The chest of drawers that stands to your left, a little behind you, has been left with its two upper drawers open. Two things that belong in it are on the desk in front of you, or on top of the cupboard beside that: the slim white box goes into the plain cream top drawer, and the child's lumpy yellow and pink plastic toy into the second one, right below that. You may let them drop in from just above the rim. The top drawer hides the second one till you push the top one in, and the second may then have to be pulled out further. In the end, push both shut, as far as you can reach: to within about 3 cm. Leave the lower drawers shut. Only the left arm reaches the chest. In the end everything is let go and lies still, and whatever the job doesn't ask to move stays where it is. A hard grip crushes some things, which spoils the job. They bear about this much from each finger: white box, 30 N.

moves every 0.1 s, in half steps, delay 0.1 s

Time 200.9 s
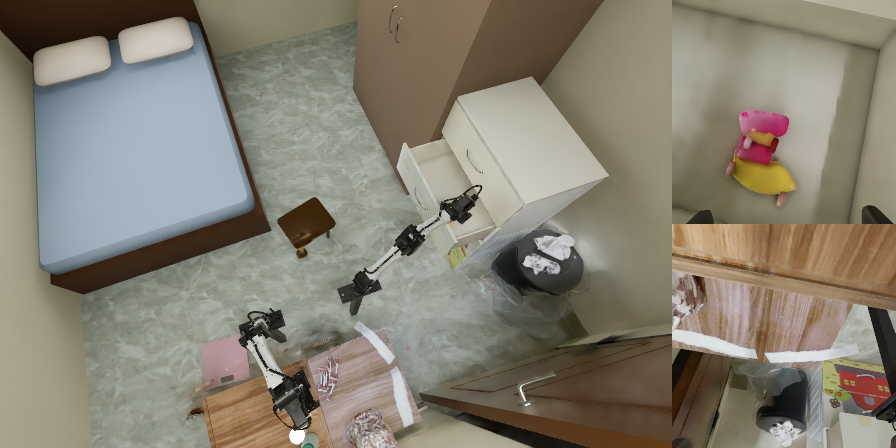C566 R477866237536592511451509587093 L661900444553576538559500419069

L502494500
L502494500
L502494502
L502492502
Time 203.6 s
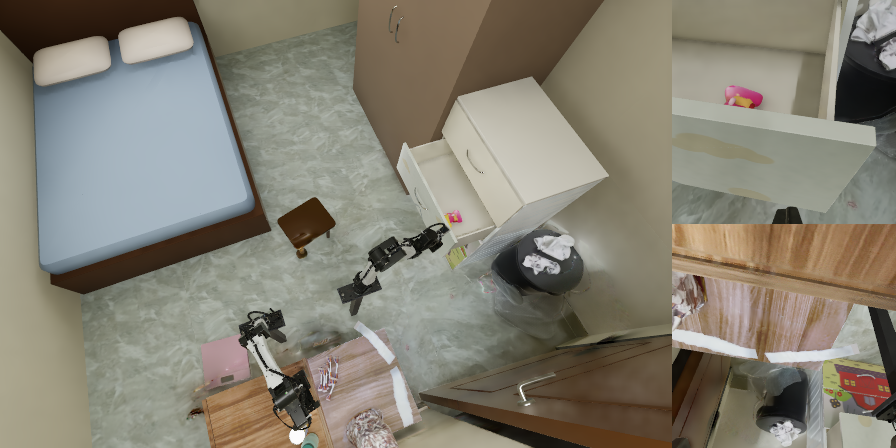C566 R477866237537592511451510587093 L631902410576546546552500414000

L538614494506504489500
L544590502503504492500
L553558511503502494500
L559512522506502489500
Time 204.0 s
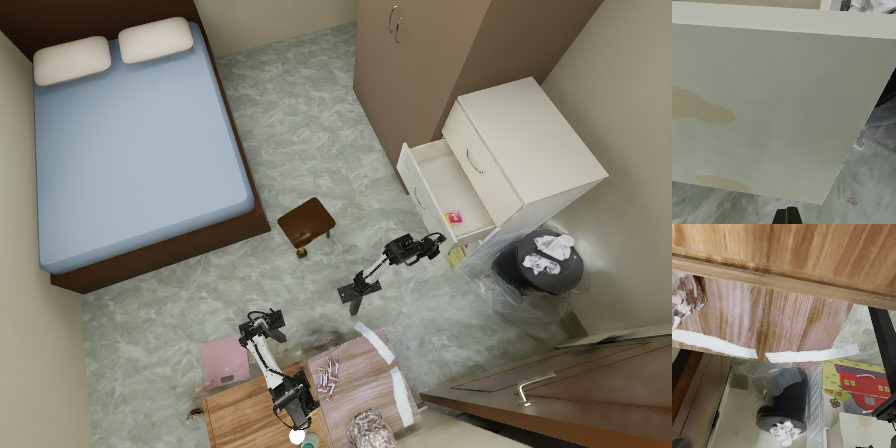C566 R477866237537592511451510587093 L634923407577547543549500413000

L560486527506500487500
L547488522506500489500
L540500517503500494500
L536510514
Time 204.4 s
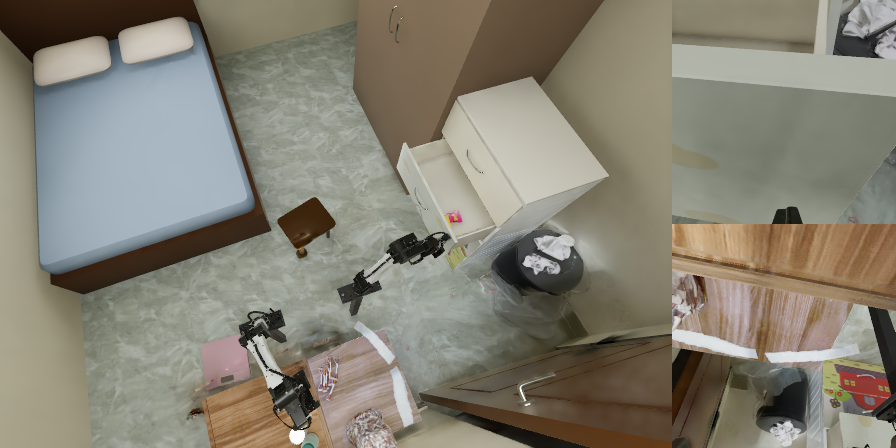C566 R477866237537592511451510587093 L642922410580542544548500412000

L534512512500500498500
L548516518503500496500
L561520523
L590520534503502494500
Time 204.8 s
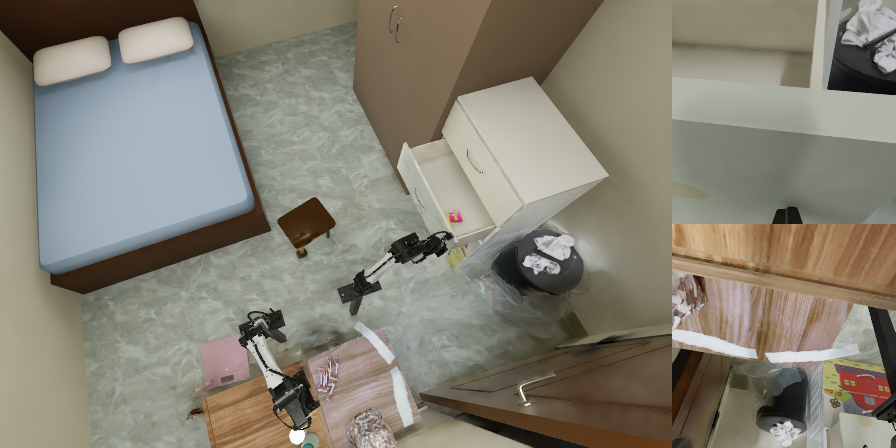C566 R477866237537592511451510587093 L646922411581539544548500412000

L609514539503502492500
L616516543504502490500
L614518542503502492500
L610520542503502494500
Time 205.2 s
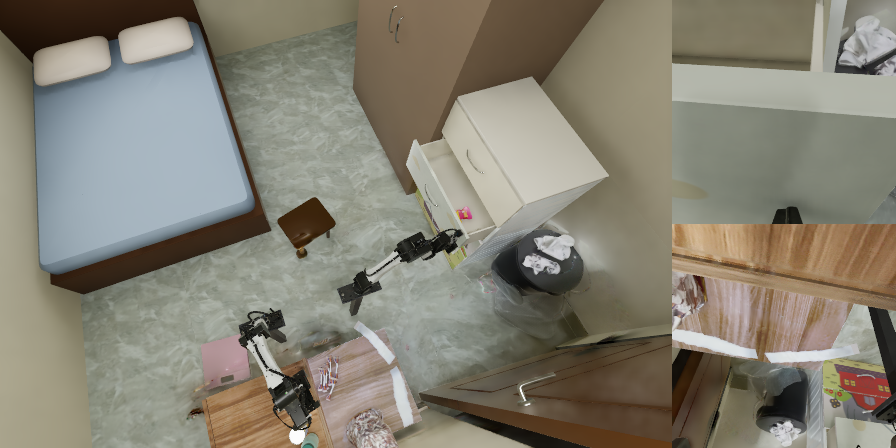C566 R477866237537592511451510587093 L662923417584533544546500411000

L609524541503502494500
L606528543503502496500
L606530543501502496500
L599532540500500498500
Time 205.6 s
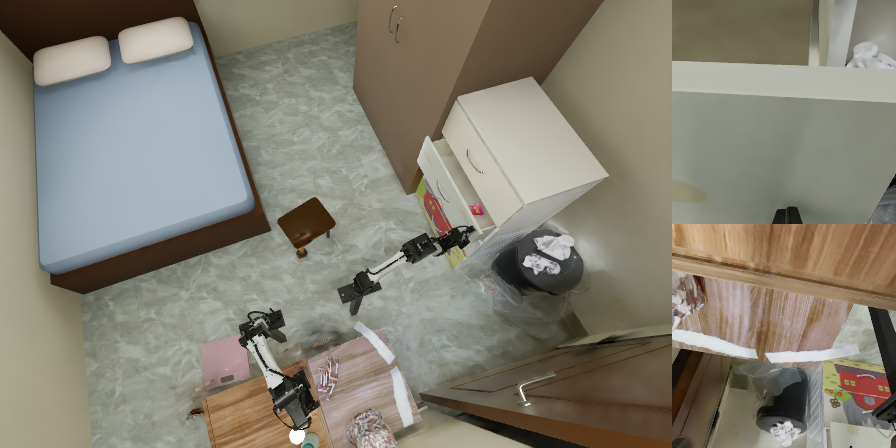C566 R477866237537592511451510587093 L681923424586526543545500411000

L591532538500500500500
L572530531500500500500
L558530526500500500500
L541520521500498498500
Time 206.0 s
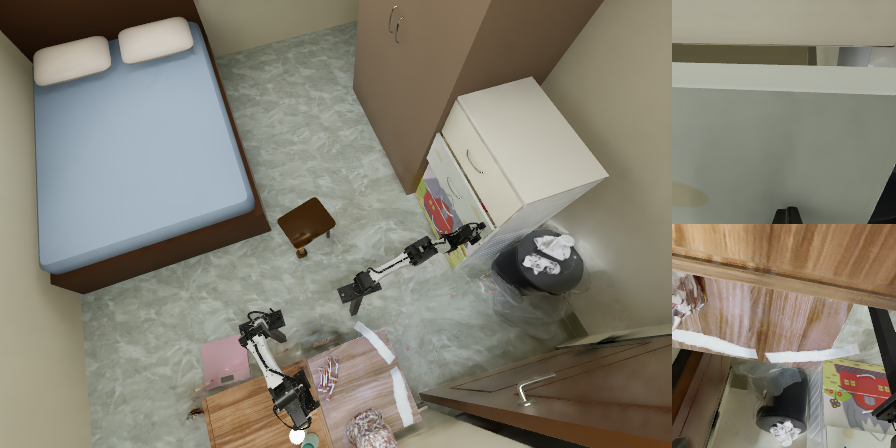C566 R477866237537592511451510587093 L696923430588519543544500410000

L531512518503498496500
L516512511
L507514507
L499516504
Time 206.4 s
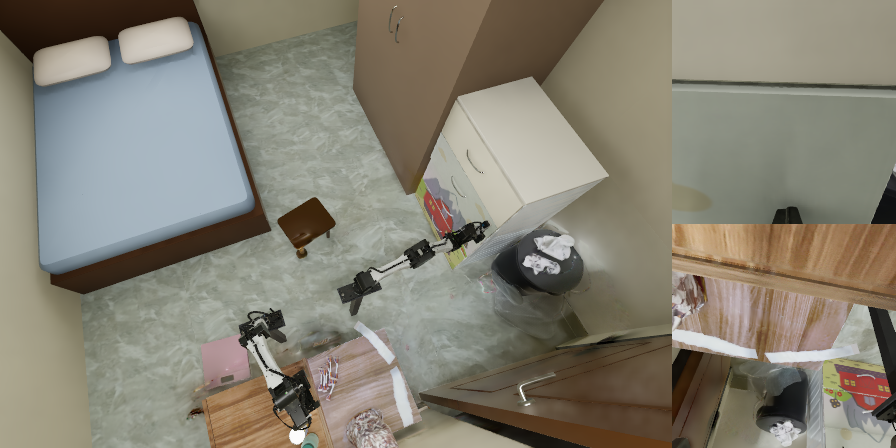C566 R477866237537592511451510587093 L701922432589515543544500410000

L499516504
L499516504
L499516504
L500516502
